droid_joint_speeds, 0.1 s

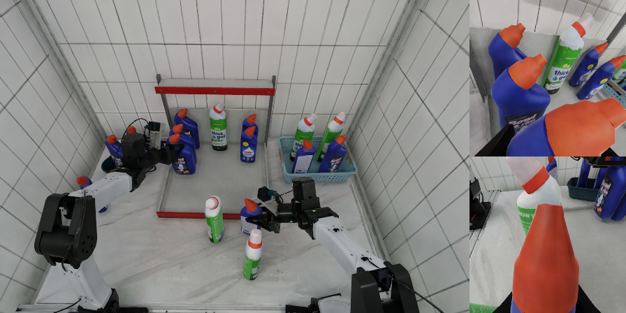R joints 18 75 42 -14 -59 -41, 265 -102 175, 17 91 -38, 98 -20 -2, 39. L joints -7 106 70 17 24 -8, 527 169 206, 80 -51 -30, -45 -85 27, 63. Camera -116 -57 900, 65 1 -76, 1 -100 0

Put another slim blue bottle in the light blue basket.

[0.01, 0.01, 0.01, -0.01, 0.02, -0.01, 1.00, 0.00, -0.01, -0.01, 0.00, 0.00, 0.00, 0.75]
